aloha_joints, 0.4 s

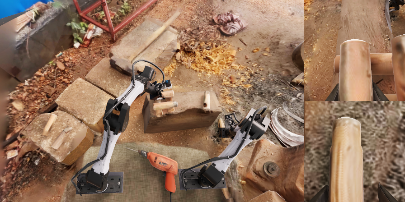R joints -45 152 66 13 -18 -43, 319 -497 94, 42 2 -91, 0 -100 -2, 66. L joints -25 149 127 -46 35 52, 482 -82 341, 4 -65 -76, -100 -9 2, 40. Camera -87 -8 1310, 48 -1 -88, -4 -100 -1
[-0.435, 2.601, 2.215, -0.801, 0.616, 0.912, 0.44, -0.783, 2.661, 1.152, 0.232, -0.307, -0.744, 0.72]

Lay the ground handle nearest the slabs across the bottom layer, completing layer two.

[-0.435, 2.597, 2.206, -0.792, 0.615, 0.908, 0.00, -0.767, 2.666, 1.163, 0.228, -0.301, -0.732, 0.72]
